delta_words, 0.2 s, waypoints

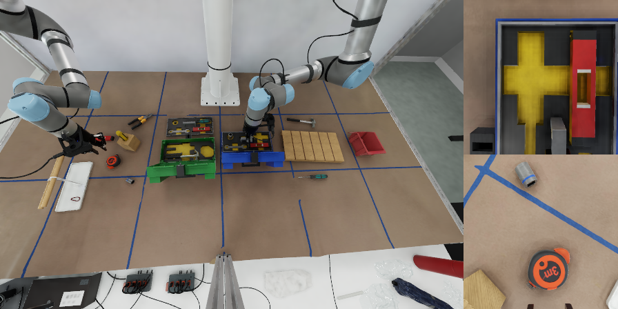R -601 700 331, 0 100 0, -83 0 -56, 34. L 125 726 432, 0 100 0, 6 0 -100, 13. Camera 807, 5 91 42, 100 -5 0

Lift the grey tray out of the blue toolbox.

R close 1 L right 1 up 21 away 1 close 13
